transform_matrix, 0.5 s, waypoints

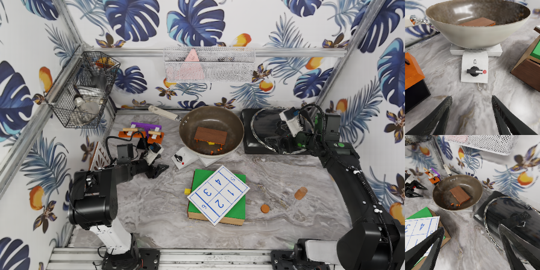R 382 -227 283, 66 56 -50, 64 -77 0, 93. L 382 231 75, 52 -67 -52, -79 -62 1, 65. Camera -122 54 902, 62 0 -78, 0 -100 1
right matrix: 0.387 0.644 0.660 0.382 0.321 -0.765 0.558 -0.227 0.865 -0.004 -0.502 0.283; gripper: 0.093
left matrix: 0.329 -0.786 0.523 0.382 -0.407 -0.618 -0.673 0.231 0.852 0.009 -0.523 0.075; gripper: 0.065

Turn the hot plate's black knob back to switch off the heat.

right matrix: 0.382 0.646 0.661 0.382 0.320 -0.763 0.561 -0.227 0.867 -0.003 -0.498 0.282; gripper: 0.094
left matrix: 0.269 -0.817 0.511 0.397 -0.416 -0.577 -0.703 0.213 0.869 -0.023 -0.495 0.074; gripper: 0.064
